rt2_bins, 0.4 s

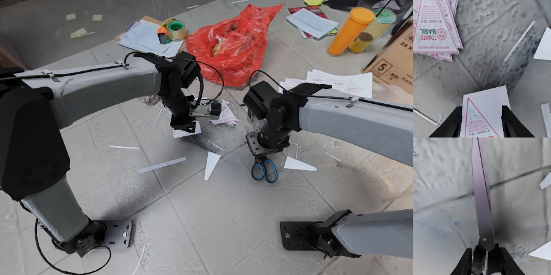R 234 -165 52, -1 0 -100, 25 -97 0, 32. L 328 49 53, -1 -25 -97, -100 3 1, 46. Camera 51 -6 552, 42 1 -91, 0 -100 -1

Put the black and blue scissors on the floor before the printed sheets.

0 127 96 136 128 128 134 175 144 104 137 127 127 150 137
